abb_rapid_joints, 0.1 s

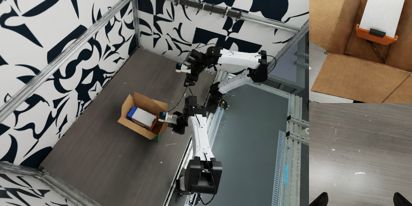R joints 9 60 54 -64 0 -2, 217 -268 159, 34 6 -94, 18 -98 0, 84. L joints -68 89 74 -70 -30 -82, 186 70 164, 48 11 -87, 27 -96 3, 0. Camera 127 384 944, 22 -45 -87, -90 -44 0
T_ROB_R: MoveAbsJ [8.7,59.5,54.0,-64.5,-0.3,-1.5], vmax, fine, tool0;
T_ROB_R: g_MoveTo 84.4;
T_ROB_L: MoveAbsJ [-68.3,88.7,74.5,-70.0,-29.8,-81.8], vmax, fine, tool0;
T_ROB_L: g_MoveTo 0.0;

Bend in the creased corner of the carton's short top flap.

T_ROB_R: g_MoveTo 84.2;
T_ROB_L: MoveAbsJ [-64.8,89.1,79.5,-70.4,-29.2,-76.5], vmax, fine, tool0;
